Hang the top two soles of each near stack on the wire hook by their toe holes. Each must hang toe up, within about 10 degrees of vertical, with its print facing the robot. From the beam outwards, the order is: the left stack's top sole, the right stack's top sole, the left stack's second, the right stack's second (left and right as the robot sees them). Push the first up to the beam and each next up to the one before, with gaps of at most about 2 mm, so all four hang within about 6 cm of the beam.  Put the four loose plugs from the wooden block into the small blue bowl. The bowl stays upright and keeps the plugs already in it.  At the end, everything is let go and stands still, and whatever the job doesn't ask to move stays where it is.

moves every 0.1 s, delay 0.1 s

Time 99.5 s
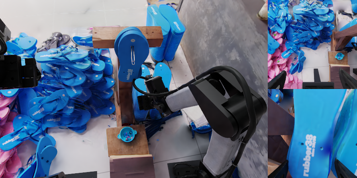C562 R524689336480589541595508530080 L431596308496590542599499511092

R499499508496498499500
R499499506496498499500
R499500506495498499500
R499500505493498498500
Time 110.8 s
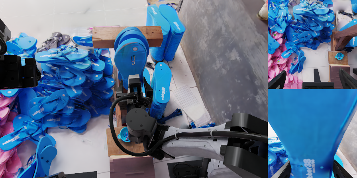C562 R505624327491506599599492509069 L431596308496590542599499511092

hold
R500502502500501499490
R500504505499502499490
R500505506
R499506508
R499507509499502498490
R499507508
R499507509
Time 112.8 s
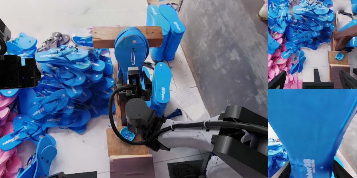C562 R505625333493506600599491508069 L431596308496590542599499511092

R499506501
R500500500500500500490
R500500500
hold
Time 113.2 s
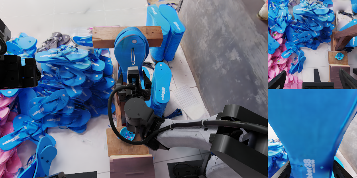C562 R504625334493506600599491507069 L431596308496590542599499511092

hold
R500500500500500500523
R500500500500500500523
R500500500500500500519
hold
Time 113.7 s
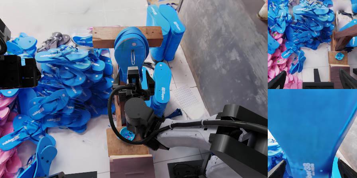C562 R504625334494506600599491507091 L431596308496590542599499511092

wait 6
R501499487
R501498474
R511510473496499499500
R524521478493500499500
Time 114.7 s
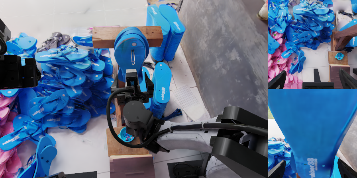C562 R504627328491509599599488510091 L431596308496590542599499511092

R538537487488502501500
R543547492483502502500
R545549497480502504500
R542547499479503507500
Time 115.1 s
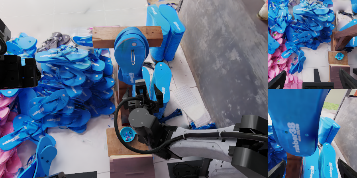C562 R517641326496526596598482510091 L431596308496590542599499511092

R536543499478503508500
R533541499477504508500
R528535501477504508500
R524531504477505508500
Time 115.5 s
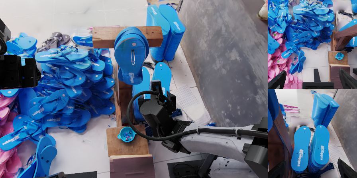C562 R532656327503551586598484506091 L431596308496590542599499511092

R517523510477504508500
R510516517478504509500
R506515521478503508500
R505517523477502507500
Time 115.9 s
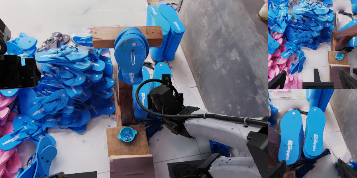C562 R540663332508573568599488502091 L431596308496590542599499511092

R503516526477501507500
R502516527477500507500
R500517526477499507500
R500519524477498507500
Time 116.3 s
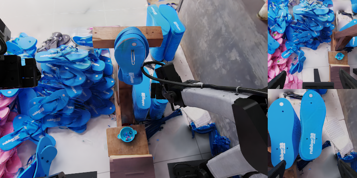C562 R544670342507591541600493498091 L431596308496590542599499511092

R499522520477499507500
R499524517478500507500
R499526512478501507500
R499527508478502507500
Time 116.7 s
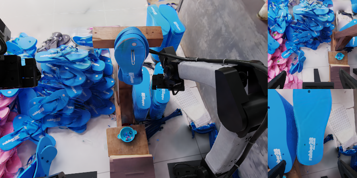C562 R546678347504599515600497496091 L431596308496590542599499511092

R498525505482502506500
R496522503486502505500
R496513500491500503500
R497506500496500502500
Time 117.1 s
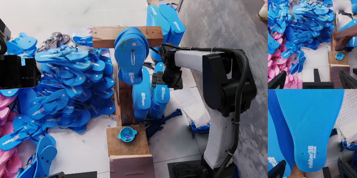C562 R545684349501600501600499494091 L431596308496590542599499511092

R498502499
R499502498
R500502497
R500502497
R500502498
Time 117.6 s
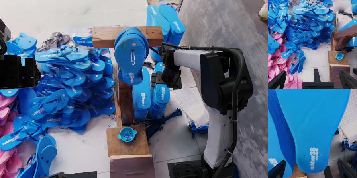C562 R545684349500600500600500494091 L431596308496590542599499511092

R501502498
R501502498
R501501498
R500501499
hold
R500503499
R500505499
R500507499499501500500
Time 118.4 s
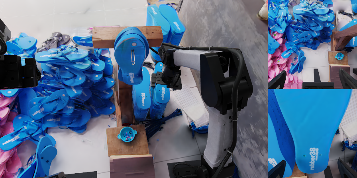C562 R545685349500600499600500494091 L431596308496590542599499511092

R501509498
R501510499
R500509500
R500508500
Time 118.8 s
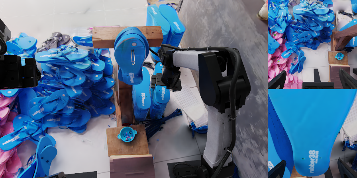C562 R545688348500600498600500493091 L431596308496590542599499511092

R500509498
R500510497
R501510497
R501508496
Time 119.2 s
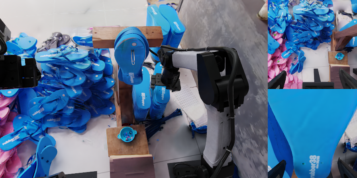C562 R545690349500600499600500493091 L431596308496590542599499511092

R501506495
R501505495
R501504495
R501504495
R501504495
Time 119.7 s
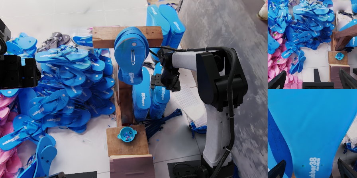C562 R545690349500600498600500493091 L431596308496590542599499511092

R501503497
R500501498
hold
hold
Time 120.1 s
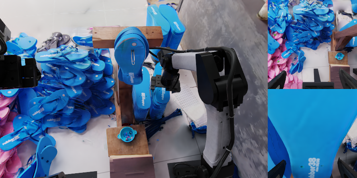C562 R545691348500600498600500493091 L431596308496590542599499511092

hold
hold
R500500500500500500460
R500500500500500500460
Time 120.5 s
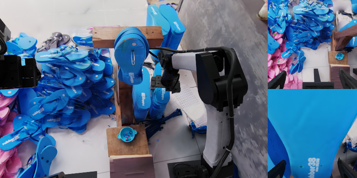C562 R545691348500600498600500493070 L431596308496590542599499511092

R500499501500500500460
R500500500500500500460
R500499501501500500460
hold
